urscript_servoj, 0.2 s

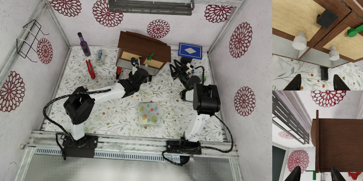R joints -5 117 44 84 -39 112, 472 -232 186, 80 58 18, 1 29 -96, 46. L joints -48 110 77 -1 -33 -38, 413 -28 165, 87 -16 -46, -3 -96 26, 49. Camera -122 -21 935, 46 1 -89, 5 -100 1
servoj([-0.0806, 2.0467, 0.7723, 1.4683, -0.6832, 1.9581]) # right
rq_move(129) # right
servoj([-0.8386, 1.9234, 1.3410, -0.0222, -0.5797, -0.6621]) # left
rq_move(120) # left

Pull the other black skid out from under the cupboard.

servoj([-0.0574, 2.0682, 0.8208, 1.4377, -0.6577, 1.9624]) # right
rq_move(130) # right
servoj([-0.8386, 1.9234, 1.3410, -0.0236, -0.5797, -0.6621]) # left
rq_move(119) # left
